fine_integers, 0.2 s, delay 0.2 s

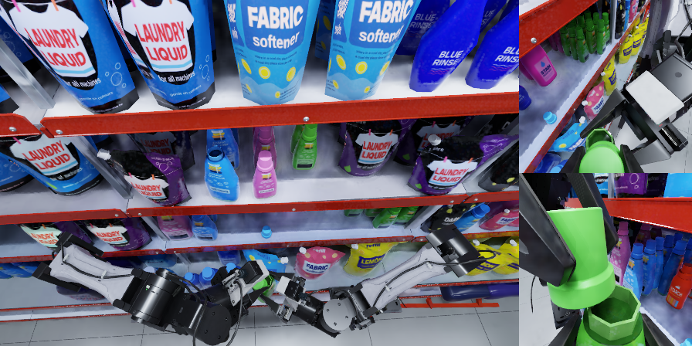R 11 2 245, 50 86 -2, 86 -50 2, 50. L -2 13 316, 39 -75 -54, -89 -46 1, 31. Camera -136 -3 969, 54 1 -84, -3 -100 -3
1121,205,24488,-15978,-9380,-15868,4974,-224,1291,31575,20413,-12248,11133,3063

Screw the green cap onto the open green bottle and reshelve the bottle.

1122,206,24492,-15978,-9379,-15868,730,496,463,31495,19920,-11633,12083,2648
